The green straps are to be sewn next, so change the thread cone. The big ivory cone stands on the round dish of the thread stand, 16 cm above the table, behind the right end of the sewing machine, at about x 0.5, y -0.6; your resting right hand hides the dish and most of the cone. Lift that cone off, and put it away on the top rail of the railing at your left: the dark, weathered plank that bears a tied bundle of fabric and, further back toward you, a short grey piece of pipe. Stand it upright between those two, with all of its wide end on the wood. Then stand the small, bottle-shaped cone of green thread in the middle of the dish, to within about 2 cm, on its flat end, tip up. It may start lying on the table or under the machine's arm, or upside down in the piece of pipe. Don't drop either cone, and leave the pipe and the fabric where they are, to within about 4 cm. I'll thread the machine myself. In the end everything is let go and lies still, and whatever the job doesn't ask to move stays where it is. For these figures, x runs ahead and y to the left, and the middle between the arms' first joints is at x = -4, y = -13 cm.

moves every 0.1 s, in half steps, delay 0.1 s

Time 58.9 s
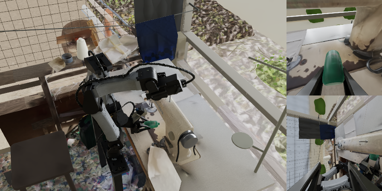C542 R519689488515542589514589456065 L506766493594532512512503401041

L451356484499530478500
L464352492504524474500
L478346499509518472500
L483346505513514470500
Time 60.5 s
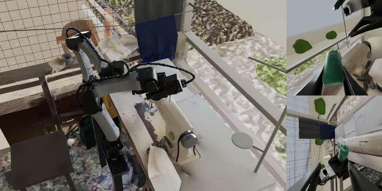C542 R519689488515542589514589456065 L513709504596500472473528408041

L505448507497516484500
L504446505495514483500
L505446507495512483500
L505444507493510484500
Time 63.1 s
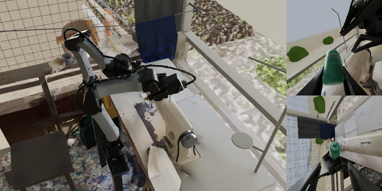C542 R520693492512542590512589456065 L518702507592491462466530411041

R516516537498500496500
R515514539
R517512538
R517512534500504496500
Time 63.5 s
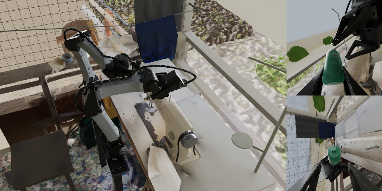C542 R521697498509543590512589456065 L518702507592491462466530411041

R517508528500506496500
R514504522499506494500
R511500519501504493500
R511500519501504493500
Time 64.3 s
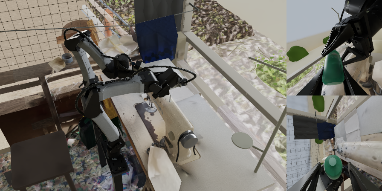C542 R522700505510543590512589456065 L518702507592492462466530411041

R507498506500502496495
R506498504500502496490
R506500504500502496490
R505500502500502496490
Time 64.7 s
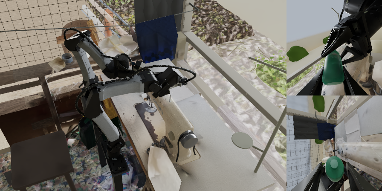C542 R523700506511543590512589456055 L518702507592492462466530411041

R503500503501502497490
R501496502501500497490
R498496501501500497490
R498496501499500498490
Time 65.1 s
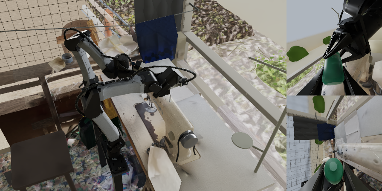C542 R523700506512543590512589456040 L518702507592492462466530411041

R498496501499500498490
R498498501500500500490
R500498500500500500495
R500498500500500500495
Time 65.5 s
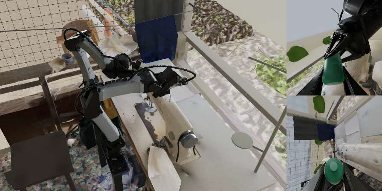C542 R523700506512543590513589456037 L518702507592492461465530411041

R498498501500498500495
R500498500500500500505
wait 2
L500500500500498500522
L500502500500498500522
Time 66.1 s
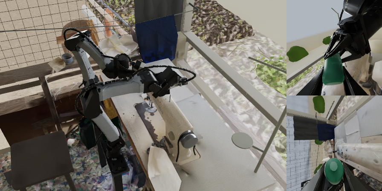C542 R523700506513543589513589456038 L518702507592492461465530411045

L500502500500500500514
hold
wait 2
L472502510
L444502523
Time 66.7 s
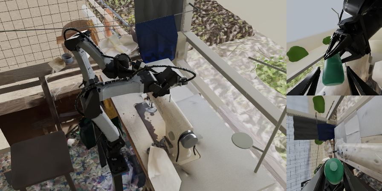C542 R523700506512543589513589456038 L517702507592491462466530411063

L428506530
R497490484 L423508534504498505531
R496484467 L430516533507498510531
R493484470 L456532524508498514516
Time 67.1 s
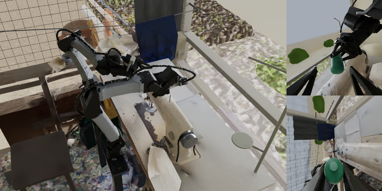C542 R523700506512543589512589455038 L506695512591484462467529410085

R495486465501496497500 L459534525509498516500
R493488464499494498500 L457538526513498518500
R515494454495494493500 L469546518513498518500
R539506445489496490500 L482542513511498515500
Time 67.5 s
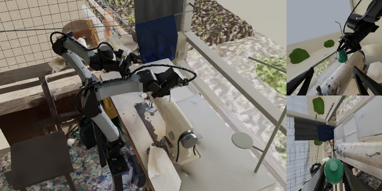C542 R524696499516544588514588454038 L497690517591482462468528410093

R547520448487494490500 L504554498512498517500
R551530451484494489500 L512562492513498520500
R553530452483494486500 L511554495512498517500
R560530452481494482500 L507546497508500514500
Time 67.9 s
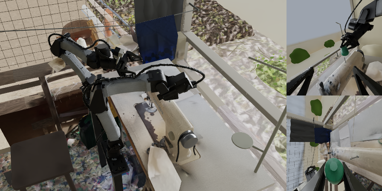C542 R533697491520549585519583448038 L495690519591484462468528410093

R547526462485496487500 L505536498507500510500
R548530461484496488500 L504524498505500507500
R554530459481498487500 L502510499
R569530449479500483500
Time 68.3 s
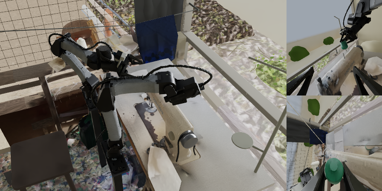C542 R542699485524554581526577442038 L496696518592491462466530411093

R554530459484500489500
R556532458484500488500
R559532456482500484500 L498496501
R574532450478502481500 L500496500
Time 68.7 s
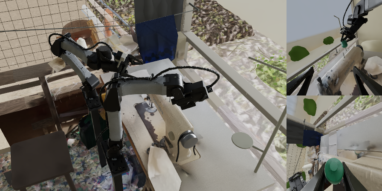C542 R551701478529558576532569435038 L496696518592491462466530411093

R560530458483502486500 L499496498
R566528457483502481500 L497496499
R572528455481504478500 L497496499
R585528449479504472500 L500496500
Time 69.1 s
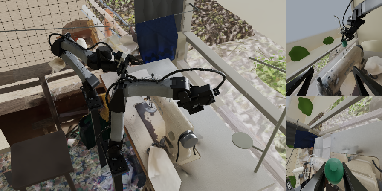C542 R560704472536562570536560429038 L496696518592491462466530411093

R592532446475506469500
R596532444474508466500
R587528450477508469500
R590526451477508464500
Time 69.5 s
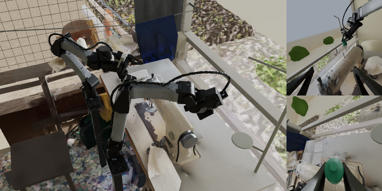C542 R572707466547563562541547422038 L496696518592491462466530411093

R594532450477508462500
R573534461482506473500
R567538464483508477500
R563536465483508477500
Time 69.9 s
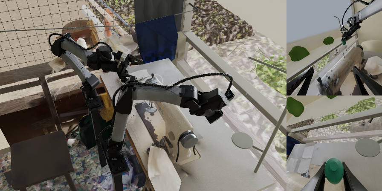C542 R583708460559559554545531417038 L496696518592491462466530411093

R566538462482508473500
R568540461482508473500
R553536468487508480500
R550532469487508482500
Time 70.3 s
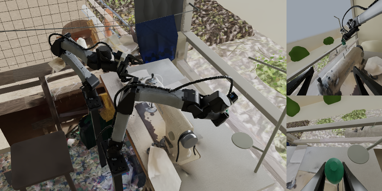C542 R590710457568555548546519413038 L496696518592490462466530411093

R546530471489506481500
R547530473490506483500
R537534475491506489500
R533534476491506491500
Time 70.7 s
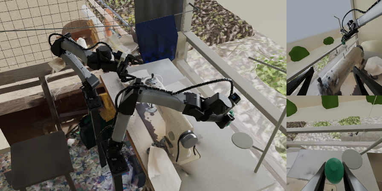C542 R595711455574551544545511412038 L496696518592490462466530411093

R528532479492504492500
R528534479494504492500
R528538479494504492500
R528538479492506492500
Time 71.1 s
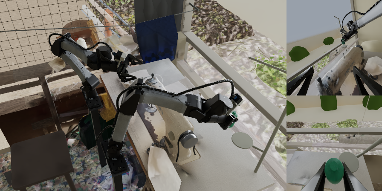C542 R598711453577548542545506411038 L496696518592490462466530411093

R528536479492506492500
R522534481494504496500
R517534484
R512534488
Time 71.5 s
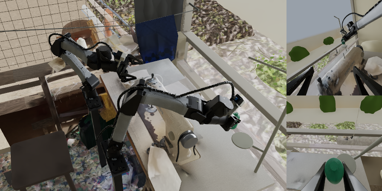C542 R601711452580546540544502410038 L496696518592490462466530411093

R511532486
R510530487
R510530487
R509528490
